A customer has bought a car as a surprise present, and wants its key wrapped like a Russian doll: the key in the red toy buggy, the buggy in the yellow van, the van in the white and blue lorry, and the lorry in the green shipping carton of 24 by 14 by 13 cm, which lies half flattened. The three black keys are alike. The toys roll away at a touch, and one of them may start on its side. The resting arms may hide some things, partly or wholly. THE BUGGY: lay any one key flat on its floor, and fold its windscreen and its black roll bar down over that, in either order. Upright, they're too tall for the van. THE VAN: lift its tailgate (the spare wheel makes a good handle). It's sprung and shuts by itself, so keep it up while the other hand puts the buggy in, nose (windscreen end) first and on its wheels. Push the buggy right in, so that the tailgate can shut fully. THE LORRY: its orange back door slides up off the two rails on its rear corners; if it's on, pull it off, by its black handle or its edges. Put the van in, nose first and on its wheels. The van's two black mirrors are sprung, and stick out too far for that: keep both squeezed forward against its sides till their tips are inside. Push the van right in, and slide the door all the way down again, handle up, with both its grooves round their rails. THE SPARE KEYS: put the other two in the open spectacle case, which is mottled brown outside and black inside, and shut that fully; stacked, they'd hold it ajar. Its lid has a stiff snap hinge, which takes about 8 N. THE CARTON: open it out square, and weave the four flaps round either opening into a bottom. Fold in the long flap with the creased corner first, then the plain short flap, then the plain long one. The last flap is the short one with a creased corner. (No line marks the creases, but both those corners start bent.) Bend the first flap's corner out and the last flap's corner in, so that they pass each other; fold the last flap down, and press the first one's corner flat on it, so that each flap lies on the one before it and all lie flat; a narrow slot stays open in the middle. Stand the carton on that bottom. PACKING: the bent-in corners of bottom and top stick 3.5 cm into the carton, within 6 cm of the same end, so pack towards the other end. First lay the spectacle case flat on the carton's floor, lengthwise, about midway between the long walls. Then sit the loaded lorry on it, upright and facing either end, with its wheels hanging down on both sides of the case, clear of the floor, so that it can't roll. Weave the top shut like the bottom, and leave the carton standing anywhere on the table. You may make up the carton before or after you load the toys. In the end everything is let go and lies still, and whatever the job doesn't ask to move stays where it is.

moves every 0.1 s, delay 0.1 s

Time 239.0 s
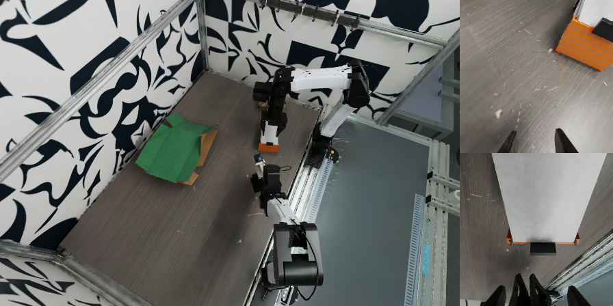C561 R548705385496594466599500488054 L536722350490565575594481529035

R504490495 L468491498509474486500
R503490495 L468490498510474486500
R503490495 L468491497511474486500
R503490495 L468491497511474486500
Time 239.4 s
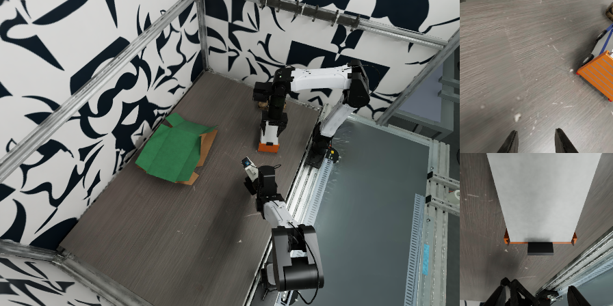C561 R549705385497594466599499488054 L527720349481562576581467548035

R503490495 L468490497512474485500
R503490495 L467490498512474486500
R502490496 L468490497513474486500
R501491497 L468491496513475486500
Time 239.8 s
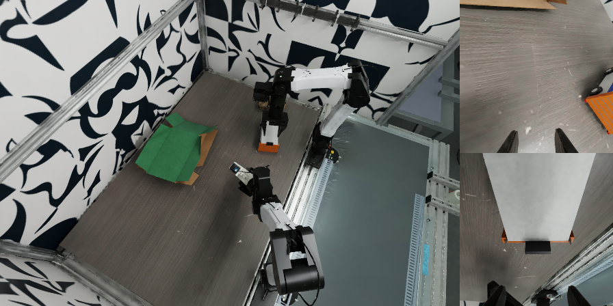C561 R550704385497594465599499488054 L519718348471559576563452561035

R500495497 L468491496513475486500
R500497497 L467491495514475486500
R499498497 L468490496515475487500
R499498498 L468490496515476487506
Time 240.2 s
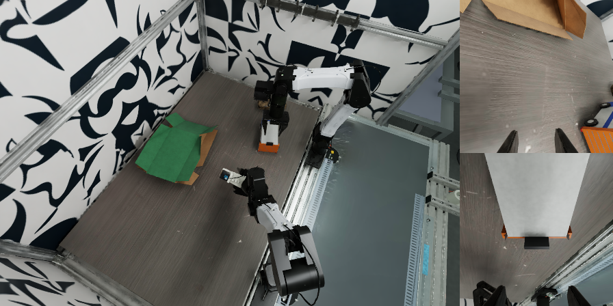C561 R550703385497594465599499488054 L511716347461555574540438567035

R499498498 L468491495515476487506
R499498497 L467492495515476487505
R499498498 L468493495516476487500
R499498498 L468493496516476488500
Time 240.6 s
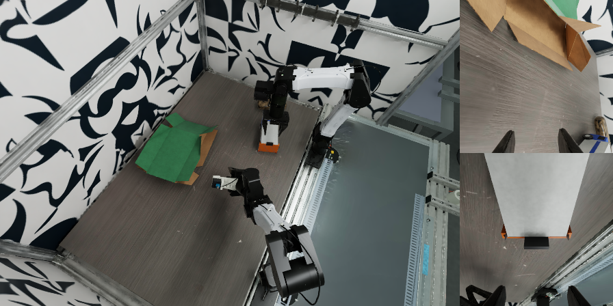C561 R550703385497594465599499488054 L503714346452551572517425564041

R499498497 L468493496517476488500
R499498497 L467494496517477488500
R499498498 L466492497518477488500
R499498498 L466491498518477489500
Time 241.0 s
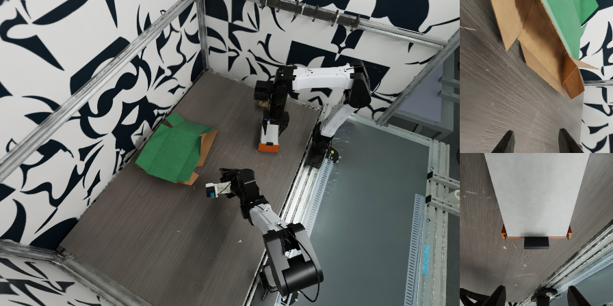C561 R550703385497594465599499488054 L495712344443547567495416554042

R499498497 L466490499519477489500
R499498497 L468490500519478490500
R499498498 L471491499517480491500
R499498498 L474492499515483493500
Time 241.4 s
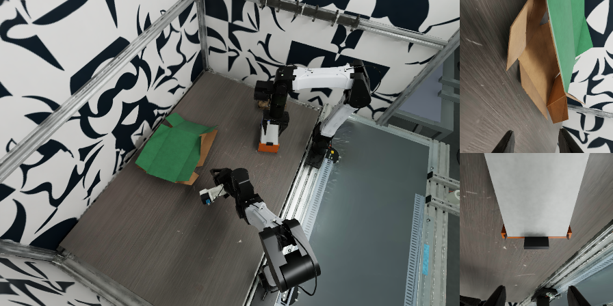C561 R550703385497594465599499488054 L487711343435544562476411538042

R499498498 L481494500511488496500
R499498498 L482495500510490497500
R499498498 L484496500508490497500
R499498498 L482496500508490497500
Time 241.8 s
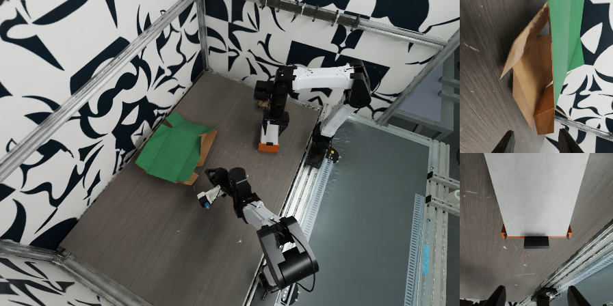C561 R550703384497594465599499488054 L483709342431541560468409526042

R499498499 L484496501507491498500
L484496500507491497500
L484497500507491497500
L485497500506492498500
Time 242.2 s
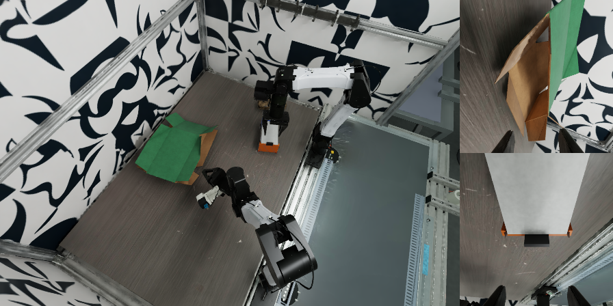C561 R550703384496593464599499488054 L481709342429540558464409519042

L488499500504494499500
L490500500503496500500
L491499500502497500500
L491500500502497500500
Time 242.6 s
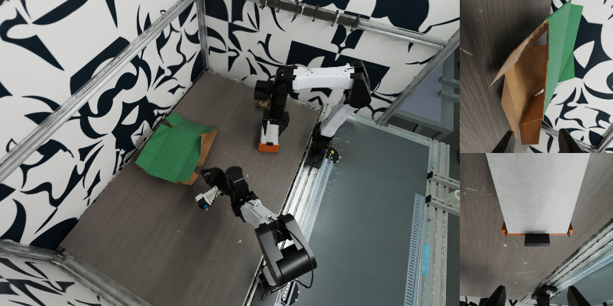C561 R550702384496593464599500488054 L479708342427539556462409514042

L492501500501497500500
L493501501
L493501501
L493501501
L493501501
L493501501
L493500501
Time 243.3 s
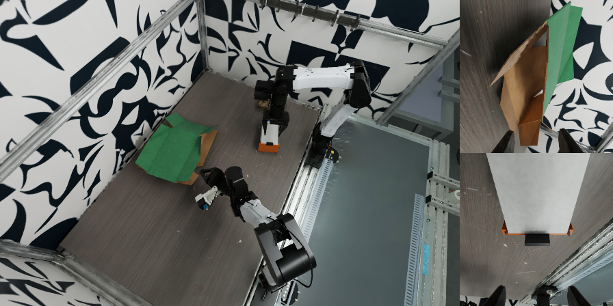C561 R550702384496593464599500488054 L479708342427539556461409513042

L495498500
L497497500
L498498500
hold
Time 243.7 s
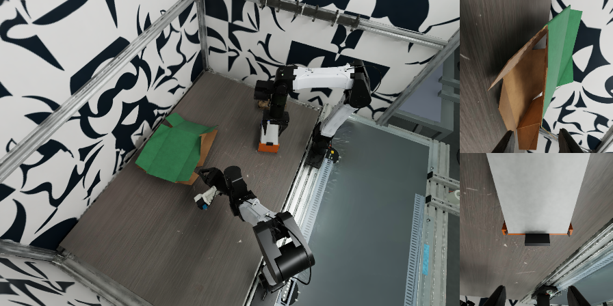C561 R550702384496593464599500488054 L478708342426538555461408512042

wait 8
L489502507
L480504513499501500500
L480504514
L485505514498503500500
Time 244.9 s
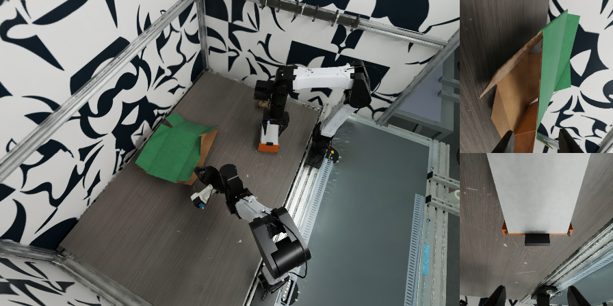C561 R550702384496593464599500489054 L473708344424538553461408511042

L490506514498504500500
L490507514498504500500
L493507510498504500500
L496506508499504500500
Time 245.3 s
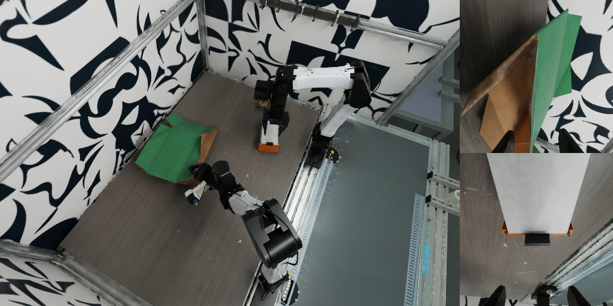C561 R550702384496593464599500489054 L467710347424539553461409511042

L497505508499503500500
L496505509499503501500
L497505508499503501500
L497505507499503500500
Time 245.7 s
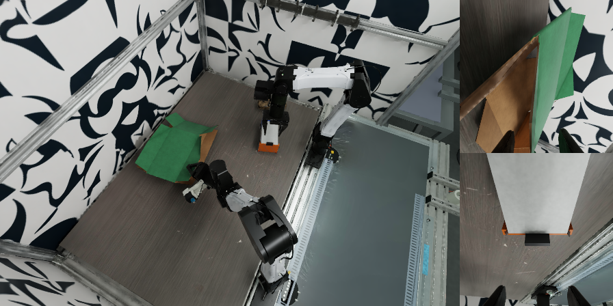C561 R550702384496593464599500489054 L465711349425539553461409511042

L496504507499503500500
L497503507499503500500
L499503506499503500500
L502504504499503500500
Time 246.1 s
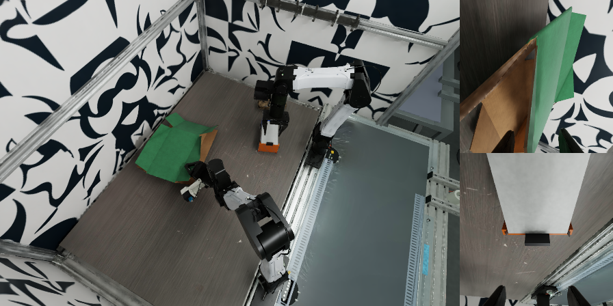C561 R550702384496593464599500489054 L463712350424538553461408511042

L503503503499503500500
L503503503499503500500
L503503502498503500500
L503503502498503500500
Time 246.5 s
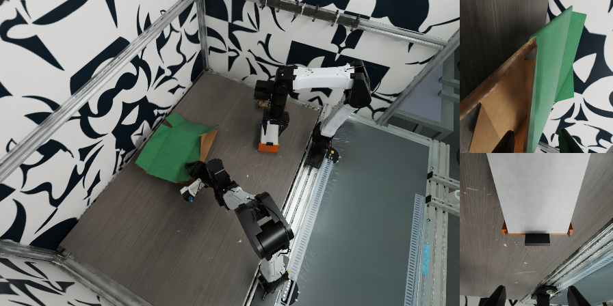C561 R550702384496593464599500489054 L463712350425538553461408511042

L503503502498503500500
L503503502498503500500
L503503502499503500500
L502503502
L502503501
L501503500
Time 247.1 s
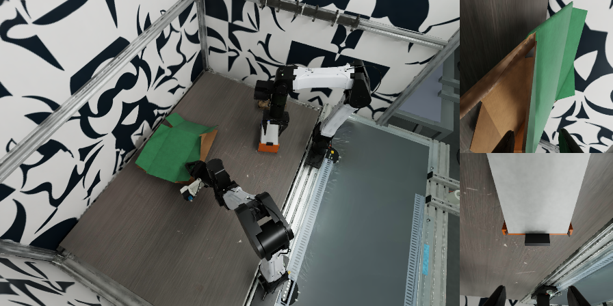C561 R550702384496593464599500489054 L463712351425538555462408512042

L501503500
L501503500
L501503500
L501503500
L501503500
L501502500
L501502499
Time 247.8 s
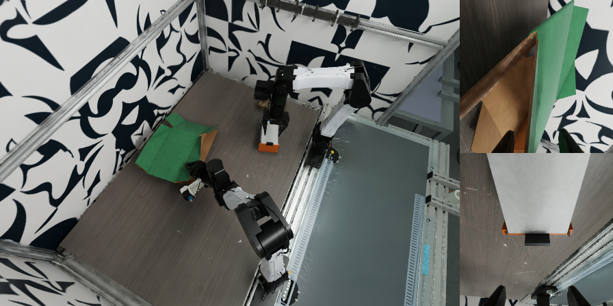C561 R550702384496593464599500489054 L463712351426538555462408512042

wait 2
L501502499
L501502499
L501502499
L501502499
L500502499499500500469
L499501499499500500469
L499500499500501499472
L498500499500501499488
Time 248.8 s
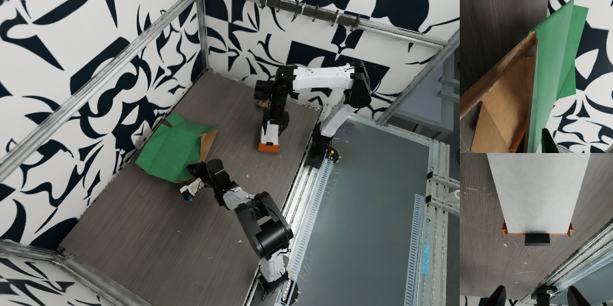C561 R550702384496593464599500489054 L463712351426538555462408513007

L493499492498508497500
L489498486497516495500
L486497480496522493500
L489495479495526492498
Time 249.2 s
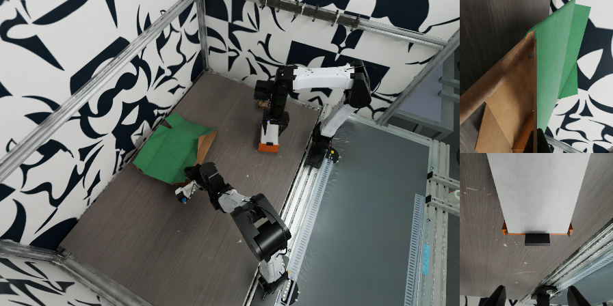C561 R550702384496593464599500489054 L459713348431541560461410517002

L496494483494529492498
L500494488494531492498
L502491492493532493498
L505491493493534493498
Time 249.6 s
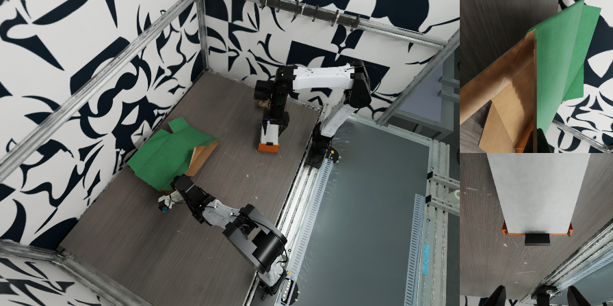C561 R550702384496593464599500489054 L451713340448549569458414530002

L507493494493534492498
L507498494492534491498
L512504497494526492498
L518506499496518493498
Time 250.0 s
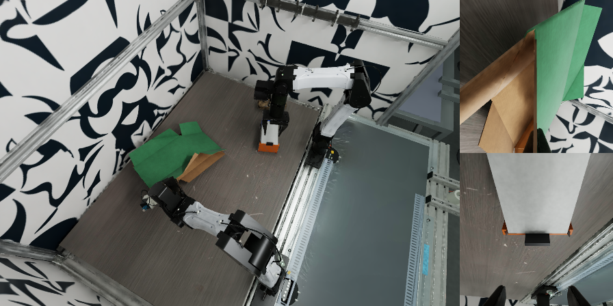C561 R550702384496593464599500489054 L445709336469556577465418545003

L523508500497511494498
L518504502499508496498
L513501503500506497498
L511500503500504498498
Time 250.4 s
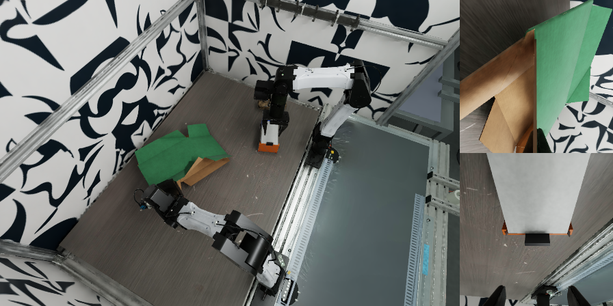C561 R550702384496593464599500489054 L448711335478559578466420550003

L509500503500504498514
L508499503500503498513
L508499503500503498510
L508499503500503498500
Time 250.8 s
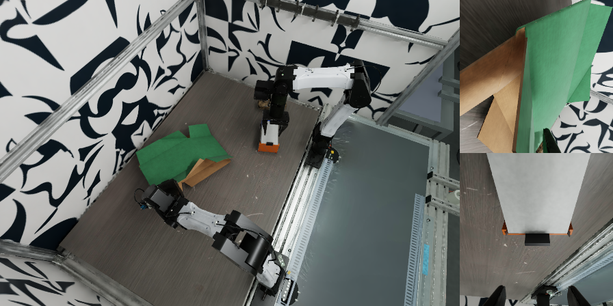C561 R550702384496593464599500489054 L448711335479559578467421551014

L507498503501502498500
L507498504
L507498505498496502500
L508498505496490506500
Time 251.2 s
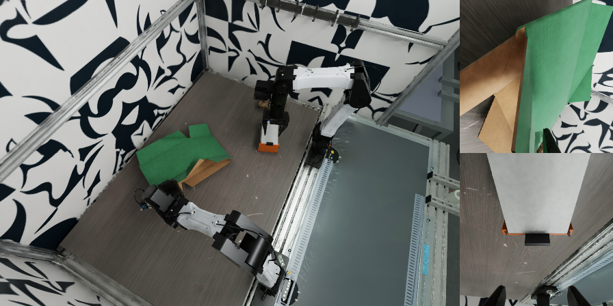C561 R550702384496593464599500489054 L448711335479559578467421552014

L507498505494484510500
L503491503493480513500
L495484500494477516500
L492483497494475517500
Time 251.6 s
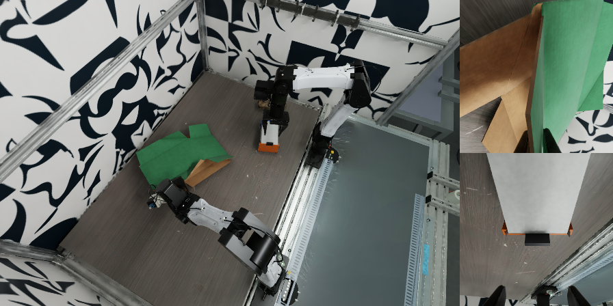C561 R550702384496593464599500489054 L452715337467563570467423554014

R497503493503493501500 L491486494494474517500
R493505487507486501500 L491486493494474517500
R490507482509480502500 L491485493494473517500
R487509483511477503500 L491484492494473517500
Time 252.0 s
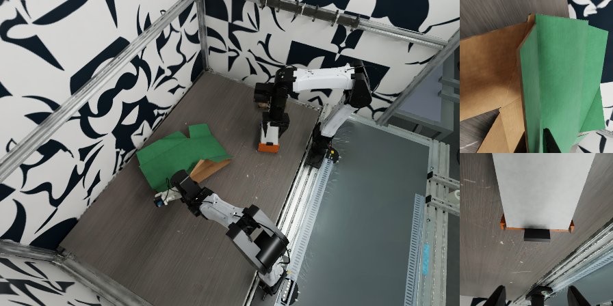C561 R549702381498594466600501497054 L451715338445563556468423555014

R486512485512477502500 L492484491494473518500
R486513486513477502500 L493488489494472517500
R485512486513477503500 L493491488493472517500
R485512487512477503500 L494496488492472516500
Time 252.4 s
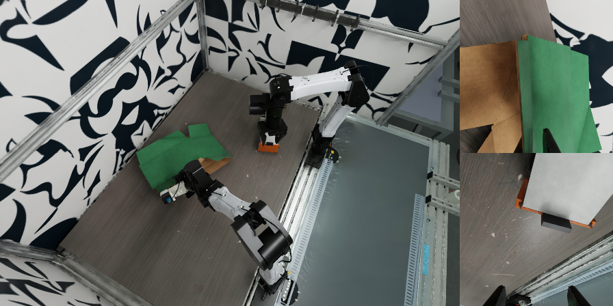C561 R546704373503597475598503522054 L451711338426555538469422554014

R486512489512478503500 L494494489493474515500
R487512491511481503500 L494488492495476515500
R488511493510483502500 L494485493497479514500
R490508497508489502500 L496487492498484511500
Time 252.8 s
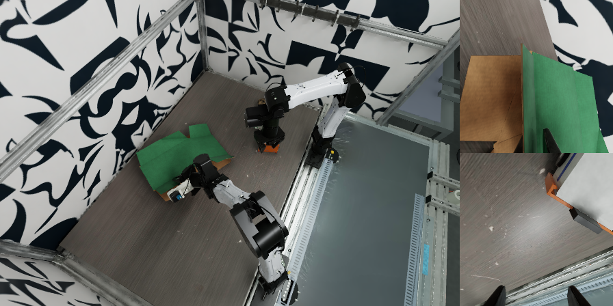C561 R544706368505599485590502543054 L450713337414548517468423554014

R490507498507491501500 L497489493499489507500
R492507498506491501500 L499490494500493505500
R492508496506490501500 L500491498501495503500
R493509495506490501500 L500492499501496503500
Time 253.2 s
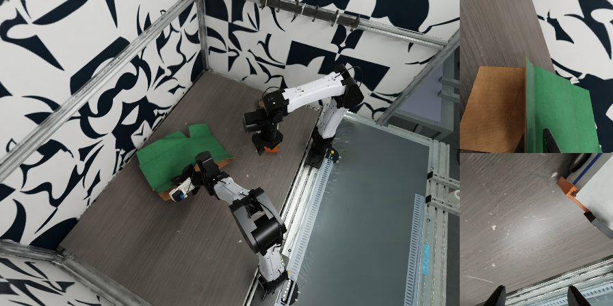C561 R542707366504599489586502551054 L449712335410543508467422553014

R492509494507490501500 L501493500501497502500
R492508496506492501500 L501493500501497502500
R493507499505495500500 L501493500501497502500
R494506502504497500500 L501493500501497502500
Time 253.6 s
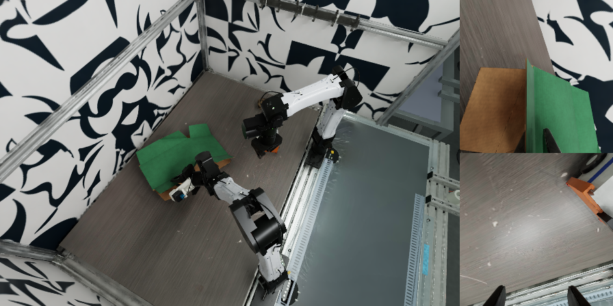C561 R541708364504600493581501558054 L449712335410543508467422553014

R495505502503498500500 L501493500501497502500
R496506502503498500500 L501494500501497502500
R497506502 L501494501500498502500
R497506502 L501494501500498502500
